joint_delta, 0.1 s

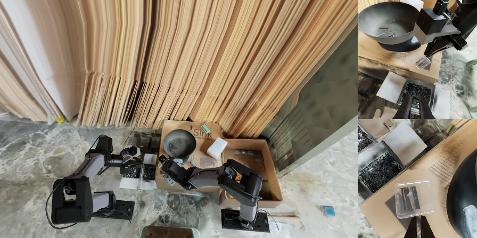R joints 66 107 51 2 15 9, 205 57 205, 46 41 -79, 75 -65 11, 7. L joints 8 70 30 -39 57 73, 204 202 288, 22 -81 -55, -95 -31 6, 12. Camera -147 -9 1189, 57 4 -82, 8 -100 1

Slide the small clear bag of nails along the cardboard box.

R504473491479504502499 L500500500500500500499
